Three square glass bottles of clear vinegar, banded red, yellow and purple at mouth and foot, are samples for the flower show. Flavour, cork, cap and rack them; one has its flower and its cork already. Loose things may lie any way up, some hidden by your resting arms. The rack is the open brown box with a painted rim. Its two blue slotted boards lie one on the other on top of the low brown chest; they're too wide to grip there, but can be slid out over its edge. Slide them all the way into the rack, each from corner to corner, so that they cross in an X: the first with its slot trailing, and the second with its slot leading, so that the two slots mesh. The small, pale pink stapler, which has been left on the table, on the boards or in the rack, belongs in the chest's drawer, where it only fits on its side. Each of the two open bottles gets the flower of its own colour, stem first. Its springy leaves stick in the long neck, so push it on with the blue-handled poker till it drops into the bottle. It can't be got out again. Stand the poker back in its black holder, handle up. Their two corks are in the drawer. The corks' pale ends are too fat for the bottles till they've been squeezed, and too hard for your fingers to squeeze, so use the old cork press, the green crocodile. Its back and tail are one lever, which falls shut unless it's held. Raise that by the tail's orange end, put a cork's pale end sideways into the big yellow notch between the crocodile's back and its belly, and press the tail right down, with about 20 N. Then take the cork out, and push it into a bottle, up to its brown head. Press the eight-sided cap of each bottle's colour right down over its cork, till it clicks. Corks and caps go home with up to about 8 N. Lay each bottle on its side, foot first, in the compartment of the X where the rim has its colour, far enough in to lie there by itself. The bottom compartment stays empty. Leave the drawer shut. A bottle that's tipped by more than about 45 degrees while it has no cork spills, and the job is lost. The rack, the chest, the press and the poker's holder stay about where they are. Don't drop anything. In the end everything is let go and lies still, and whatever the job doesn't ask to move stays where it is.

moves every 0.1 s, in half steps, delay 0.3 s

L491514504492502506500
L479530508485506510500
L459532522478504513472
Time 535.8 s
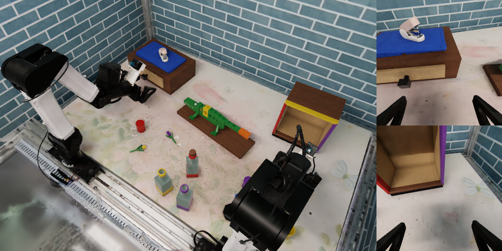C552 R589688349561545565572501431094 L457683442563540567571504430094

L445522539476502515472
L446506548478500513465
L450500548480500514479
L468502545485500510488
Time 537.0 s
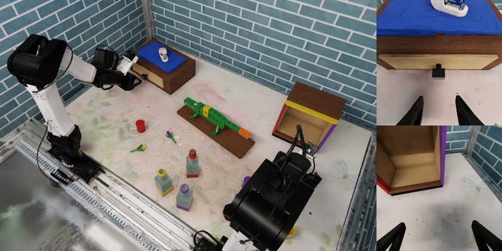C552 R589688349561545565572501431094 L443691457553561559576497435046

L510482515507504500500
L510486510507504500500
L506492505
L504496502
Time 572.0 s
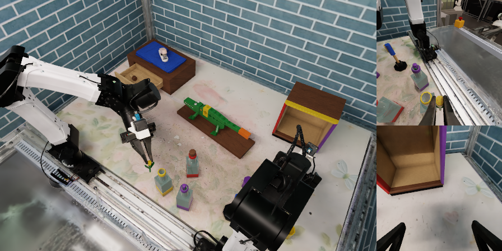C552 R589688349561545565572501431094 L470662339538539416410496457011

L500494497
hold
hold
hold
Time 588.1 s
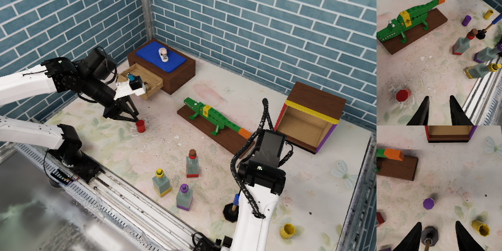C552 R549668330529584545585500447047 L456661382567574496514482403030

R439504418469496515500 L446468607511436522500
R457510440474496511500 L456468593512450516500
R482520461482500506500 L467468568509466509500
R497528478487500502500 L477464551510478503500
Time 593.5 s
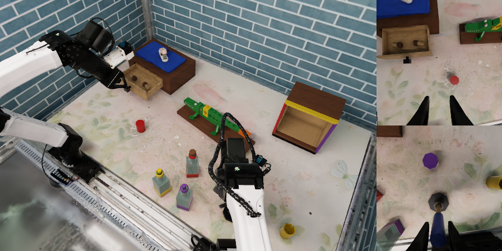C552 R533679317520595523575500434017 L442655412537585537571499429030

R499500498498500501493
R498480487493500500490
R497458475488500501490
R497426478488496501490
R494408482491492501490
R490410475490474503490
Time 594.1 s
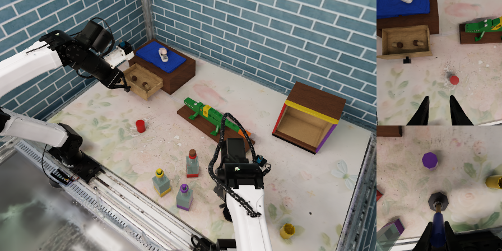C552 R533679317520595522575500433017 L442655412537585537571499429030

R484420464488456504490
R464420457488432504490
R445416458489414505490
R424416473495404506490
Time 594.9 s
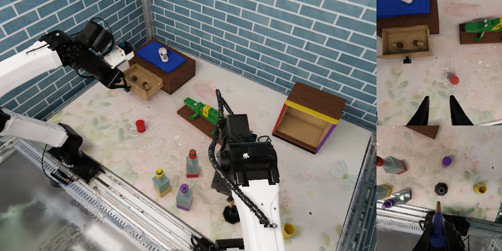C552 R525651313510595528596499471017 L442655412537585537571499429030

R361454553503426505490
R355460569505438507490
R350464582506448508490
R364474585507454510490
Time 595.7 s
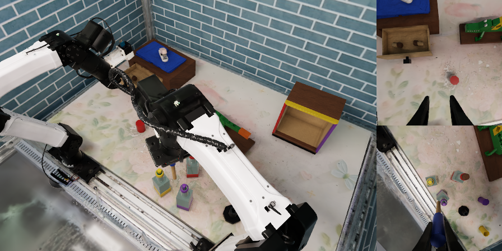C552 R484640332488596525589498546017 L442655412537585537571499429030

R479506512503488508490
R489500505503494508490
R493500500502496506490
R493492500502496506490
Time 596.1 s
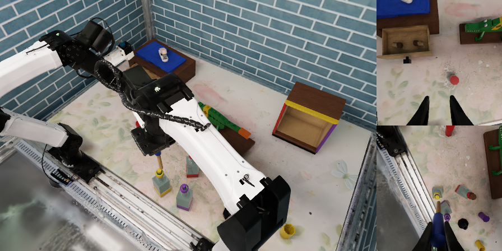C552 R478642338485596525583499555017 L442655412537585537571499429030

R493492500502496506490
R493492500502496506490
R493492500502496506490
R493492500502496506490
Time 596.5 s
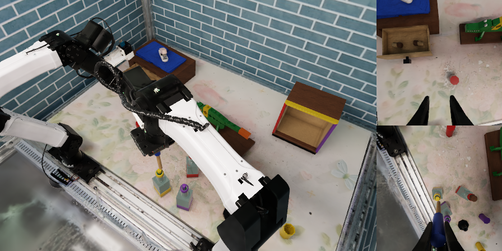C552 R477643338485596525583499556017 L442655412537585537571499429030

R496492501502496506490
R497492500
R500494500
hold
hold
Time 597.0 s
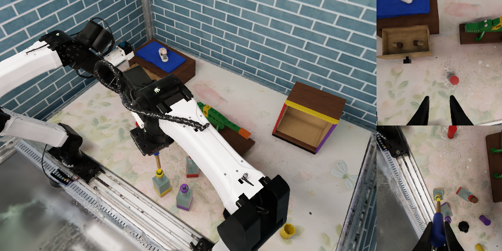C552 R477643338483595525582500557017 L442655412537585537571499429030

hold
hold
R495508503
R491514509504500502490
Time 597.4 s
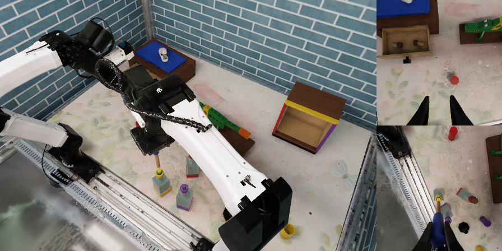C552 R477642338481595525582501557017 L442655412537585537571499429030

R491526509
R492532506
R493530505
R493526505
R495526503
R493526505
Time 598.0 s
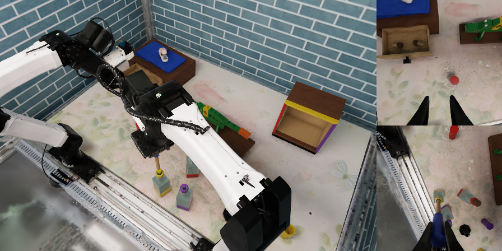C552 R476647339481595525582501557017 L442655412537585537571499429030

R493534505
R493540507
R497552502
R500568497495502496490
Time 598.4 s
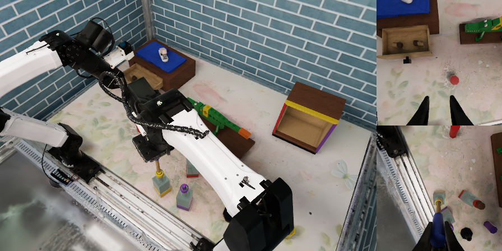C552 R476651339480594527582501557017 L442655412537585537571499429030

R511580485487502489490
R521590471477502482490
R517562476482500486490
R508536487489500491490
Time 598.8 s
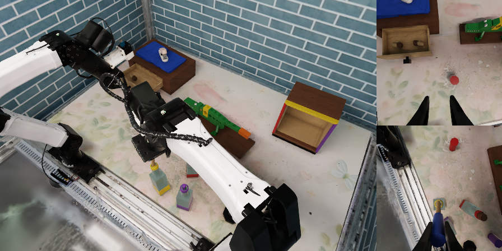C552 R474653342475591534582501557017 L442655412537585537571499429030

R502518496494502495490
R500512497495502496490
R500514497495500496490
R500514497495500496490
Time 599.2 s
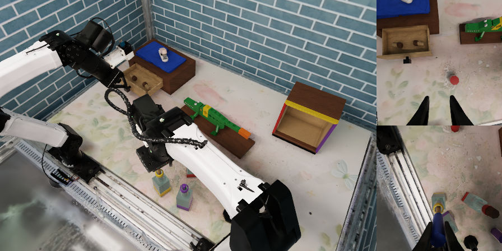C552 R476661339480594527582501557017 L442655412537585537571499429030

R500512497495502496490
R500510497
R503506498
R502502496
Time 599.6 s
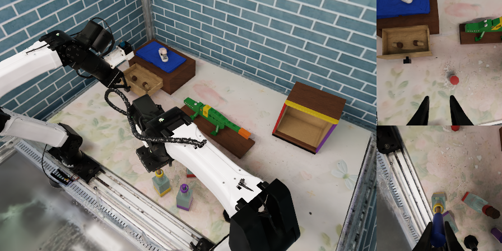C552 R476662339480594527582501557017 L442655412537585537571499429030

R502500496
R502500496
hold
hold
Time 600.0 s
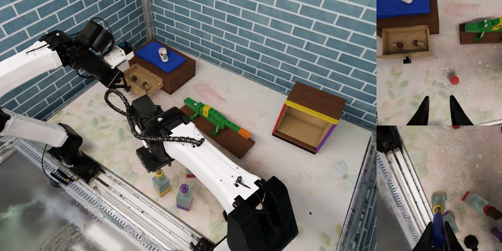C552 R476663339481595526582501557017 L442655412537585537571499429030

hold
hold
R507484490497498495490
R515468480493498493490
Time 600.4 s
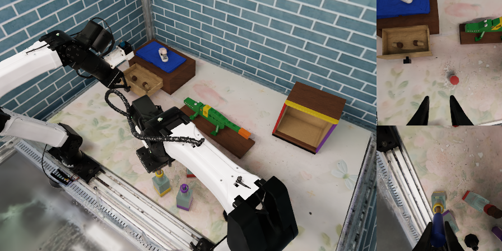C552 R477663338482595525582501557017 L442655412537585537571499429030

R515438480491498491490
R511416485494498495490
R507406490495500496490
R509410489495500496490
R528420477495506496490
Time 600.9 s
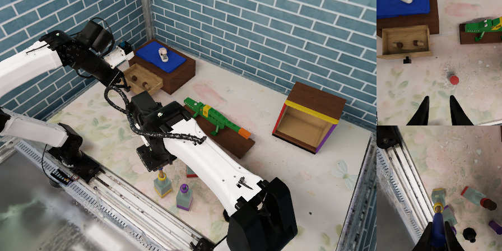C552 R478655337483596523582501557017 L442655412537585537571499429030

R545428470498514497490
R577450453499520498490
R600460441506524501490
R598484448510524503490
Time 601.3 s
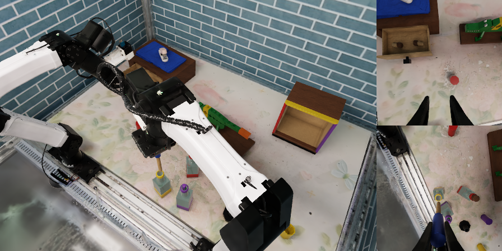C552 R478643336483596523583501556017 L442655412537585537571499429030

R579510456510522503490
R544528479504512499490
R519534496500506497490
R504516512
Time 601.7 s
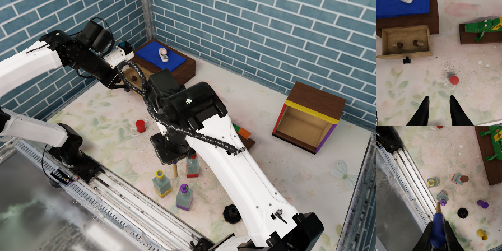C552 R493638326484595527589502545017 L442655412537585537571499429030

R500504517507502500490
R500494517508502501490
R502494516508502501490
R500494514507502500490
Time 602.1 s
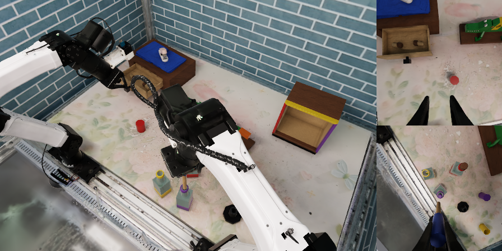C552 R495643324486596524590502544017 L442655412537585537571499429030

R502494513507502500490
R501494512507502500490
R501496509
R502496506
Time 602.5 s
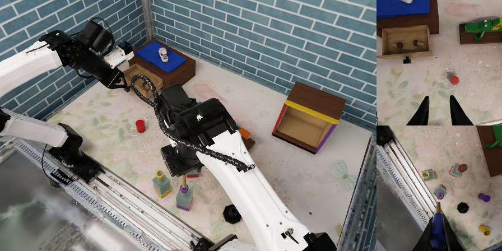C552 R495643325486596525590502543017 L442655412537585537571499429030

hold
hold
hold
hold
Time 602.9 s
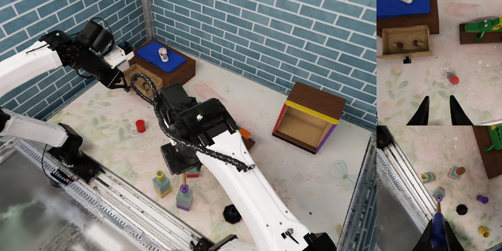C552 R495643326486595528590500543017 L442655412537585537571499429030

R498506504502500503490
R494512509506500505490
R493524507505500504490
R492530506
R493532505
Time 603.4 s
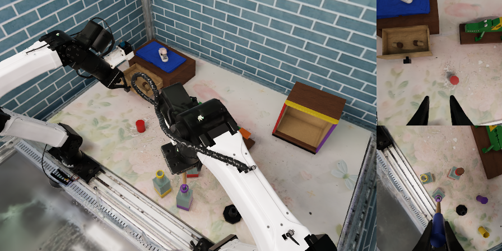C552 R495643326486595529591500542017 L442655412537585537571499429030

R495532506
R495530506
R493528507
R493534507
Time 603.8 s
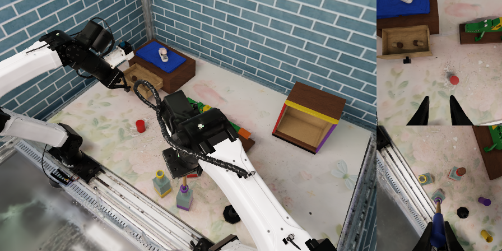C552 R495648326486594530591500542017 L442655412537585537571499429030

R493540507502498503490
R493548505
R495554503
R496548501498498501490
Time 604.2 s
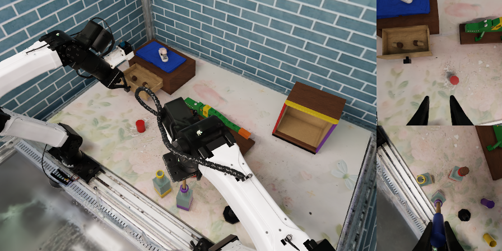C552 R495653327485594531591501542017 L442655412537585537571499429030

R498540497497498500490
R496524498
R497512500
R497504500
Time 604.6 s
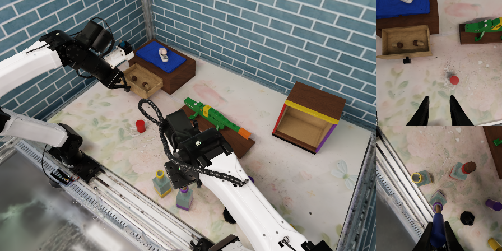C552 R496661326486595529591501542017 L442655412537585537571499429030

R498504497
R498504497
R498504497
R498504497
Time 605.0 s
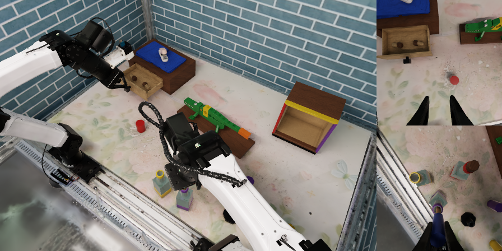C552 R495663326486595529591501542017 L442655412537585537571499429030

R498504497
R497502500
hold
hold
hold
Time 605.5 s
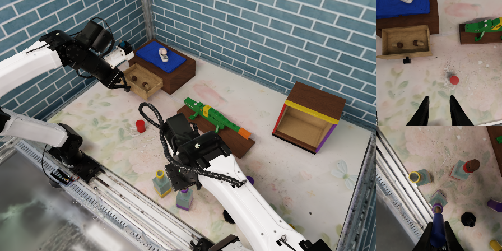C552 R496663326486595529591500542017 L442655412537585537571499429030

R503484490496498498490
R509468481491498494490
R509440479491500494490
R512418479491500494490
R512410482491504494490
R513410484492508496490
R521426488492528496490
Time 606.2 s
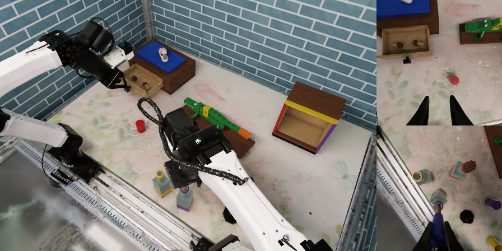C552 R496655326486595529591501542017 L442655412537585537571499429030

R528442487492546496490
R548470488493564497490
R563488489495576496490
R587514485498584497490
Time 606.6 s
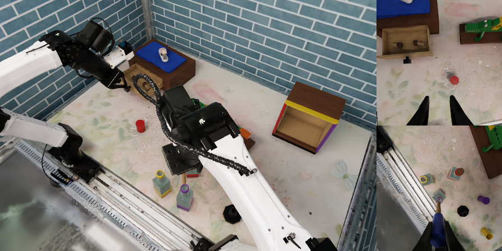C552 R496641326487594530594502535017 L442655412537585537571499429030

R604530485502590499490
R615552479503592498490
R613560486506588498490
R605568492508586497490
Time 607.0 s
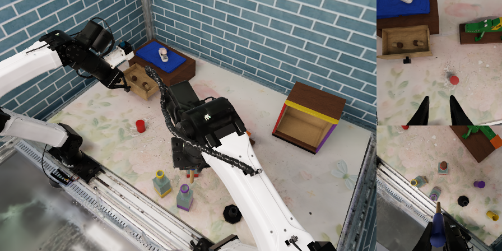C552 R503641325495595531600503505017 L442655412537585537571499429030

R603572496509586496490
R590570495508580494490
R580568495508576494490
R556556499508564494490
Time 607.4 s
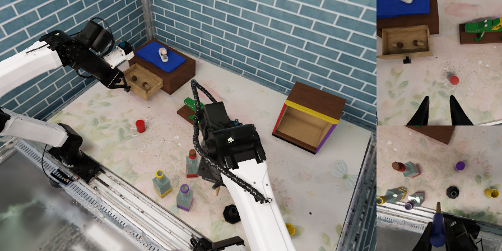C552 R520653320509595528592503461017 L442655412537585537571499429030

R540546501508554494490
R523540501504532495490
R517538496500518493490
R512524496498510494490
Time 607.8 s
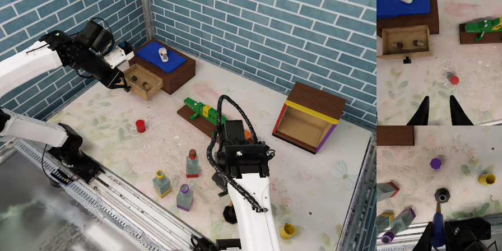C552 R531666318520595523571502429017 L442655412537585537571499429030

R513510498500506493490
R513500501503506493490
R512498499501506494490
R512500496500506493490
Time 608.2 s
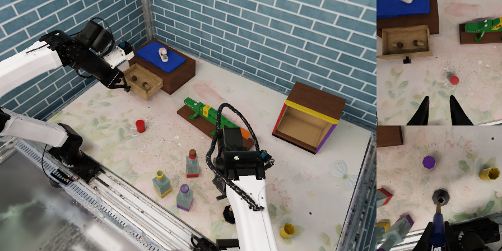C552 R531671317521596521567501426017 L442655412537585537571499429030

R512500496498506494490
R511500495498504494490
R507500495
R505500497
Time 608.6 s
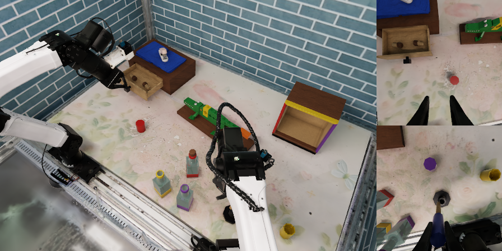C552 R532671318522595522567502426017 L442655412537585537571499429030

R502502496
R502502496
R499502496
hold
